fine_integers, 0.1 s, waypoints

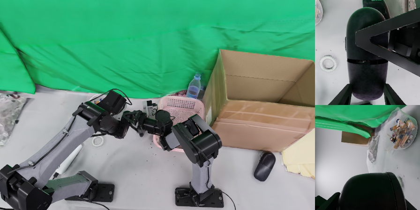R 294 98 137, 27 96 -5, 11 -8 -99, 77. L 219 118 173, 26 -12 -96, -22 -97 7, 48. Camera -109 -40 877, 55 0 -84, 4 -100 2
29378,9845,13729,-16226,1107,-3091,7652,21948,11756,17265,29984,-3123,4199,4802

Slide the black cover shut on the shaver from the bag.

29661,9806,13628,-16219,1008,-2998,3592,21498,11892,17045,29991,-3045,4648,4566
